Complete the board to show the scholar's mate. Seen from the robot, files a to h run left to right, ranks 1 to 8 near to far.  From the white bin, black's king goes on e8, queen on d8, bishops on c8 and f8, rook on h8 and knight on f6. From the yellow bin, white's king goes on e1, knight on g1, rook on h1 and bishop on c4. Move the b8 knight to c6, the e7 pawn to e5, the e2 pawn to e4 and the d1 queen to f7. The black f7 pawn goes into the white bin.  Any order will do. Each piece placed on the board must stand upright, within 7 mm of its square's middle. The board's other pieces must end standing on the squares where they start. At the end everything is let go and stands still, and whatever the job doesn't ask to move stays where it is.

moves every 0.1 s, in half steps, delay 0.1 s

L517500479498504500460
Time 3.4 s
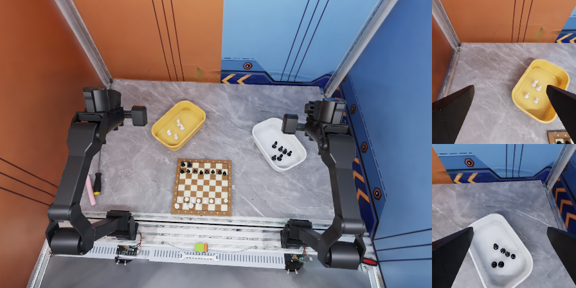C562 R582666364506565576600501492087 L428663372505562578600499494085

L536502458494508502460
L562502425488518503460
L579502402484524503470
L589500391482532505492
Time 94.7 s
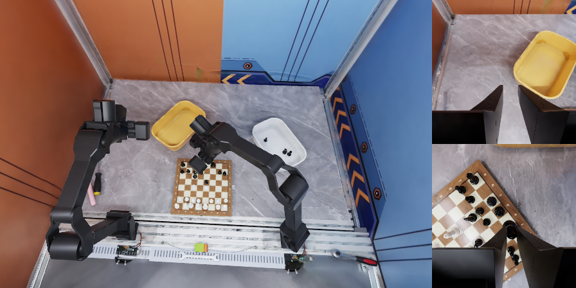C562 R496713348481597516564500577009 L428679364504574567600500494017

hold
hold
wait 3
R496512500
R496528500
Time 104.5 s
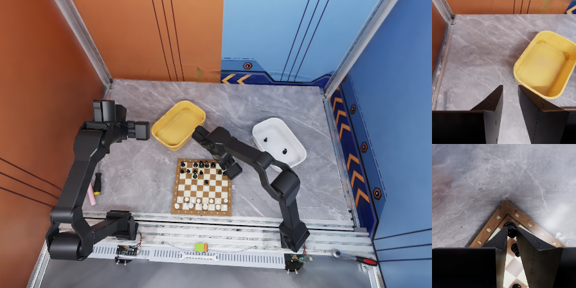C562 R516724347521596516558501418008 L428679364504574567600500494017

R498522500
R500518500
R500514498
R500510498
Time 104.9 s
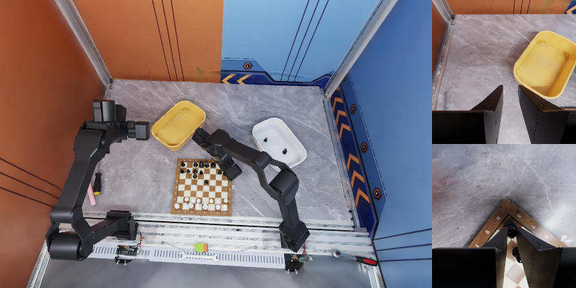C562 R515727347521597515558500419008 L428679364504574567600500494017

R500508500
R502506500500500500513
R500504498500500500513
R500502498500500500509
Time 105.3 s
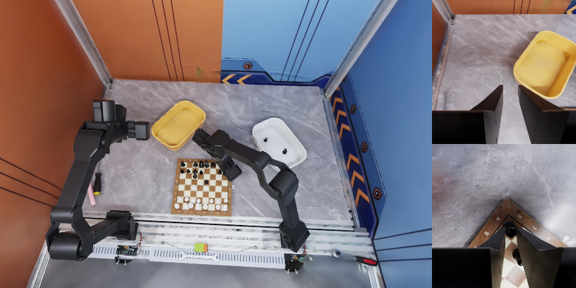C562 R516728347521597515558500419024 L428679364504574567600500494017

hold
hold
hold
hold
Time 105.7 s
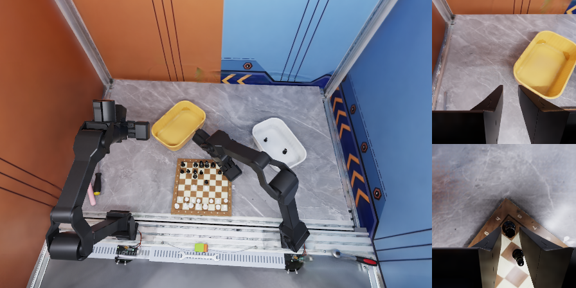C562 R516728347521597515558500419021 L428679364504574567600500494017

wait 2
R504472500500496500500
R508440502500494500500
R553428513500472500500
R601432521502452498500
R632460530502432498500
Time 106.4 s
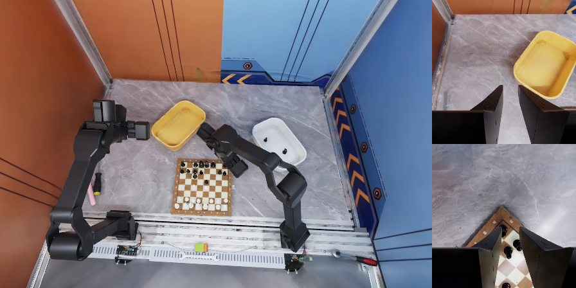C562 R526716349518597518572500430021 L428679364504574567600500494017

R642482533502424496500
R646496533502418496500
R644498533502416496500
R644502531502418496500
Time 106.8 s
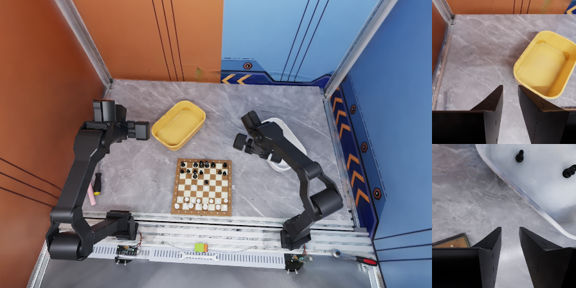C562 R554713356505597525598500478021 L428679364504574567600500494017

R644506531502420496500
R632524534502430496500
R622538538502442496500
R570552531500464498500
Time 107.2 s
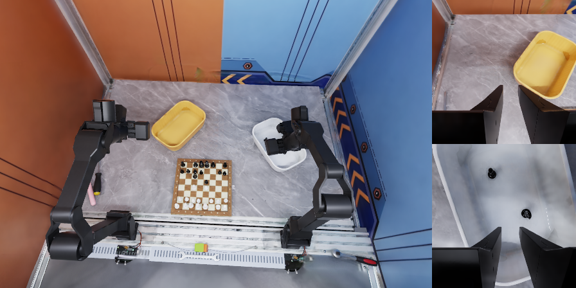C562 R581718362493597525596500527021 L428679364504574567600500494017

R527554523500480500500
R498534510498492502500
R500510504
hold
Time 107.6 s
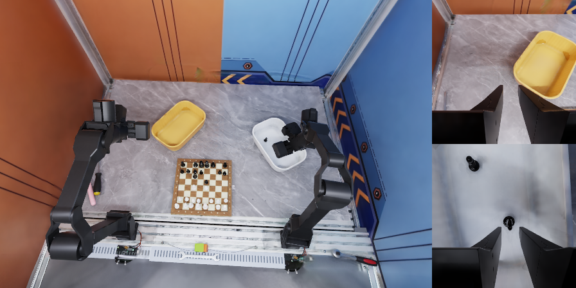C562 R584725365490597523594501535021 L428679364504574567600500494017

hold
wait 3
R498510502
R496520504
R496524506
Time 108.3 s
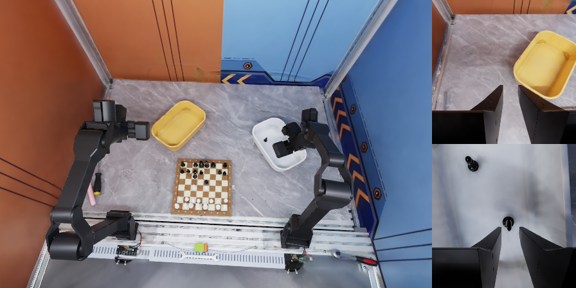C562 R584726365490597524594501535021 L428679364504574567600500494017

R496524506
R498520504
R500516502
R500508502
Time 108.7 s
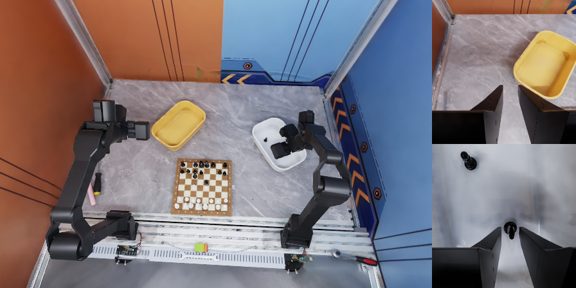C562 R584730366490597523593501536021 L428679364504574567600500494017

R500506500
R500504500500502500480
R500504500500502500480
R500504498500500498493
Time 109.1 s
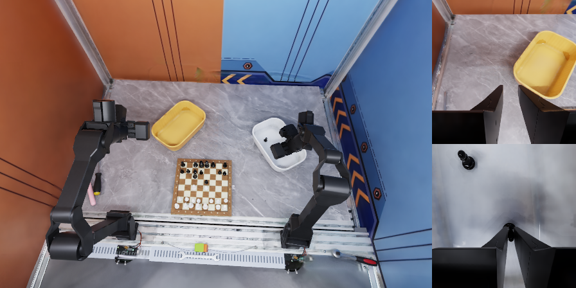C562 R583731367490597524594501535005 L428679364504574567600500494017

hold
hold
hold
hold
